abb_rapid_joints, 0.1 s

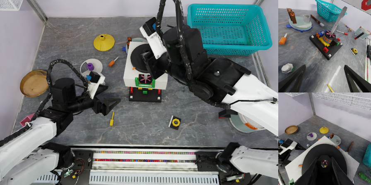R joints 46 79 71 -24 6 3, 312 -12 266, 66 53 -53, 63 -78 0, 30. L joints -13 64 16 12 38 4, 248 135 87, 46 -75 -47, -71 -63 31, 95. Camera 5 -2 693, 38 3 -92, 1 -100 -3
T_ROB_R: MoveAbsJ [45.9,79.3,70.9,-24.4,5.7,2.9], vmax, fine, tool0;
T_ROB_R: g_MoveTo 29.9;
T_ROB_L: MoveAbsJ [-12.7,64.3,16.1,11.9,38.5,4.2], vmax, fine, tool0;
T_ROB_L: g_MoveTo 95.0;

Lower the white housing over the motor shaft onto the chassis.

T_ROB_R: MoveAbsJ [42.7,81.8,68.8,-18.0,0.0,-1.2], vmax, fine, tool0;
T_ROB_R: g_MoveTo 0.0;
